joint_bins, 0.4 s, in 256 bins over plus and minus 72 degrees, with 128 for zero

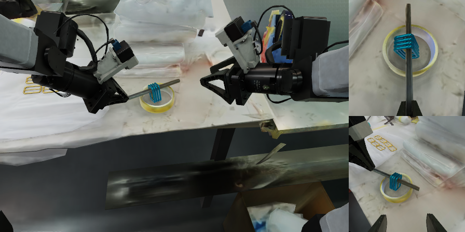R joints 0 90 38 14 -52 -31, 358 -98 118, 49 78 -39, 85 -53 -2, 45. L joints -6 99 48 -9 35 46, 357 95 50, 35 -62 -70, -88 -48 -1, 7. Camera -74 -12 484, 66 -2 -75, 0 -100 3

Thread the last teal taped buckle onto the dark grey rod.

128 128 128 128 128 128 128 128 128 128 129 128 128 0
